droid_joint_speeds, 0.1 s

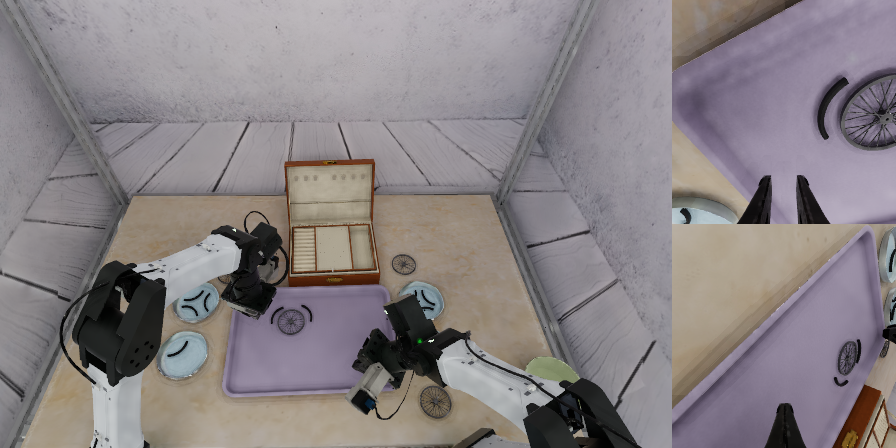R joints 29 71 29 -18 -28 -114, 200 -108 64, 16 62 -77, 45 64 62, 0. L joints -29 116 87 -62 0 -7, 327 123 51, -2 2 -100, -37 -93 -1, 18. Camera -120 -51 869, 66 -2 -75, -1 -100 1

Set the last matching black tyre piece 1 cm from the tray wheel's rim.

[0.00, 0.00, 0.00, 0.00, 0.00, 0.00, 1.00, 0.26, -0.37, -0.50, 0.11, 0.01, 0.45, 0.74]
